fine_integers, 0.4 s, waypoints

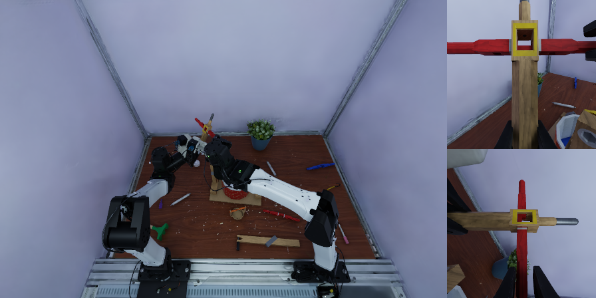R 398 96 345, 96 15 -22, 27 -40 88, 22. L 431 172 269, 65 -76 3, -76 -65 -6, 24. Camera -104 50 895, 64 3 -77, 1 -100 -3
39841,9640,34495,16757,12449,14726,2157,43145,17189,26928,16757,-8319,17674,2394

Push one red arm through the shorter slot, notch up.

39930,9681,34333,16754,12417,14617,2126,43145,17189,26925,16759,-8318,17673,0
